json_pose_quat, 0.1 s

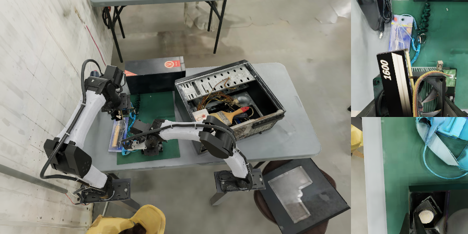R 171 117 42, 0 29 -96, 100 4 2, 3. L 319 223 218, 30 2 -95, 5 -100 -1, 75. Camera -187 -2 979, 50 -3 -87, -7 -100 -1
{"right": {"position": [0.171, 0.117, 0.042], "rotation": [0.098, -0.683, -0.716, -0.106], "gripper": 0.003}, "left": {"position": [0.319, 0.223, 0.218], "rotation": [0.008, -0.988, -0.024, -0.151], "gripper": 0.075}}

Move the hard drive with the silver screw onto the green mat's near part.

{"right": {"position": [0.168, 0.113, 0.029], "rotation": [0.090, -0.682, -0.720, -0.094], "gripper": 0.000}, "left": {"gripper": 0.068}}
